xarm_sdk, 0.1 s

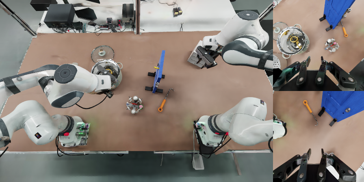R 383 -421 281, 1 0 -100, 87 50 1, 40. L 186 199 290, 19 -16 -97, -66 -75 -1, 43. Camera -51 22 935, 35 1 -94, 0 -100 -1
right.set_servo_cartesian([383.4, -421.1, 280.7, 179.7, 0.1, 120.1])
right.set_gripper_position(398)
left.set_servo_cartesian([185.5, 199.5, 290.4, -179.6, -14.0, -41.7])
left.set_gripper_position(427)

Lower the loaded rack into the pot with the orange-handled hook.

right.set_servo_cartesian([382.9, -418.0, 280.7, 180.2, -0.2, 120.6])
right.set_gripper_position(399)
left.set_servo_cartesian([185.4, 199.5, 290.4, -179.6, -14.0, -41.7])
left.set_gripper_position(430)
